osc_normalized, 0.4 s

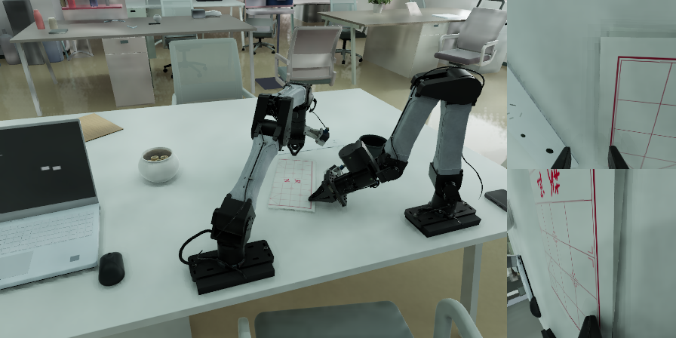R 174 11 17, 41 70 -59, -30 -51 -81, 0. L 432 -40 41, 19 -9 -98, -87 45 -21, 31. Camera -555 434 631, 81 -26 -53, -30 -95 1

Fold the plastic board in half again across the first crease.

[-0.003, -0.007, -0.032, 0.002, 0.000, -0.004, 1.00, 0.000, -0.001, 0.002, 0.000, 0.000, 0.000, 0.36]
